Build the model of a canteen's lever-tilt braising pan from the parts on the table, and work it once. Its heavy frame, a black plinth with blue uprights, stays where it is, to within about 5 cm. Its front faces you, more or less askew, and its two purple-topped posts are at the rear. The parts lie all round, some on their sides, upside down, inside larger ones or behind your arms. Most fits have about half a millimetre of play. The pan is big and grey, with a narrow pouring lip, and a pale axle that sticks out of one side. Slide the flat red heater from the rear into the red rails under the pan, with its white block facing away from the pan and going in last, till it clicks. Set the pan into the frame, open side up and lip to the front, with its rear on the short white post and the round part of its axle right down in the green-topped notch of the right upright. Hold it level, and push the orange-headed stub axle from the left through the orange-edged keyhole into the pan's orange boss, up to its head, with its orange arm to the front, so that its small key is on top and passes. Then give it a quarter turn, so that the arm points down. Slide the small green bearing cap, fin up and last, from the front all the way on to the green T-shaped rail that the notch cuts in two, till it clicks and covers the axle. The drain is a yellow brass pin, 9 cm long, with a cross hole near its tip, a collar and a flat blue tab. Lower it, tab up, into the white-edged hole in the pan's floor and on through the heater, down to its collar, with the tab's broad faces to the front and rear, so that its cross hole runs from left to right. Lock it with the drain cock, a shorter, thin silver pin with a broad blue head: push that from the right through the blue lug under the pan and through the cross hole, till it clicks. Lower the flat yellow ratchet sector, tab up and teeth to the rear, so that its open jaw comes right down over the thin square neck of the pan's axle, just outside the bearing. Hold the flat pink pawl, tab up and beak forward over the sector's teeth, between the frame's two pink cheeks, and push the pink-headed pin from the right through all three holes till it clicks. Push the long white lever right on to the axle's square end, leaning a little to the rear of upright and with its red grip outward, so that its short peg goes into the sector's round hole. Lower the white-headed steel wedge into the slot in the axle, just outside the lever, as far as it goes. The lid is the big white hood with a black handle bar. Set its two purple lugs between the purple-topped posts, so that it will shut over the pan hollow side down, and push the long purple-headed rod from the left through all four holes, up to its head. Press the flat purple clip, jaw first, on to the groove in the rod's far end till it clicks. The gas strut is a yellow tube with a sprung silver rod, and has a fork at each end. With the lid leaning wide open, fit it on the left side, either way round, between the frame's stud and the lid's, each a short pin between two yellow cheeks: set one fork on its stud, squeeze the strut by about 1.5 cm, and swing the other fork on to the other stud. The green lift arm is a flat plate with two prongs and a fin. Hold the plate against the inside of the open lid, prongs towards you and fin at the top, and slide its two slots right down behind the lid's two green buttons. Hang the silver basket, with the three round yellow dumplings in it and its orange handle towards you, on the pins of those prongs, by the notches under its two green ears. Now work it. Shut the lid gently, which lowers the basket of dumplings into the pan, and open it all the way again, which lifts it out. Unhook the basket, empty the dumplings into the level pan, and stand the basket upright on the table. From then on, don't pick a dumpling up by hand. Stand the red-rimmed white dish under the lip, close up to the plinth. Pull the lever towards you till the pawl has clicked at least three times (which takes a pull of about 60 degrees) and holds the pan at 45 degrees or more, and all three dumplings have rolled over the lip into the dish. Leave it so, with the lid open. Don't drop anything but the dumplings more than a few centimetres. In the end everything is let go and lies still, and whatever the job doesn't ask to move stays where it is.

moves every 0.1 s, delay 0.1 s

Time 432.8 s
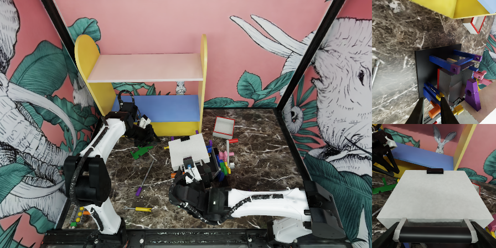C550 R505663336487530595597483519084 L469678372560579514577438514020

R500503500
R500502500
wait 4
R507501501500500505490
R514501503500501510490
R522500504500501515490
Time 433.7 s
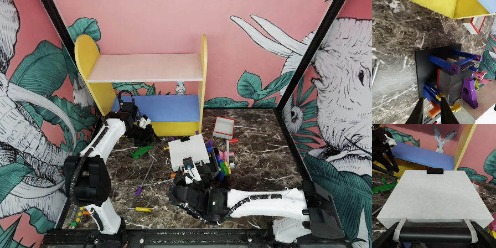C550 R506665336487530594597482519084 L469678372560579514577438514020

R524491504501502520490
R521485503502501523490
R517486502502501522490
R514490502502500519490
R513492501501500516490
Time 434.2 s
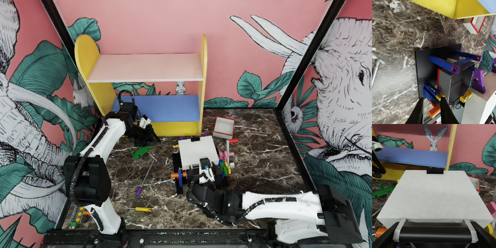C550 R516667337485528595599498516084 L469678372560579514577438514020

R507496500501500512490
R502500500501499510490
R498503500501499507490
R498506500500499506490
R497506500500499504490
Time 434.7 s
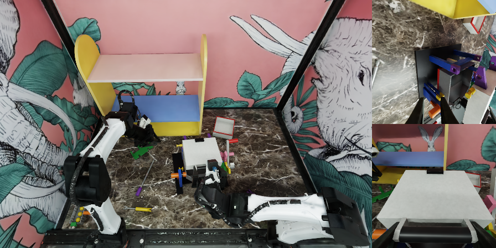C550 R520670338484526595599506515084 L469678372560579514577438514020

R497509500500499503490
R497511500
R498512500
R497506500 L492491494499501500500
R497501500 L484482488497503500500
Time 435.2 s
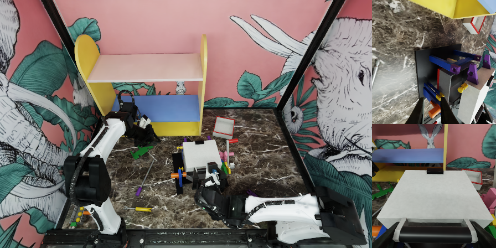C550 R520675338484526595599506515084 L469678372560579514577438514020

R496497500500499503490 L491479489500511500500
R497496500 L502478494504518500500
R497497500 L518488496505525499520
R497497500 L526500497503528499520
R497497500 L531510496501530498512
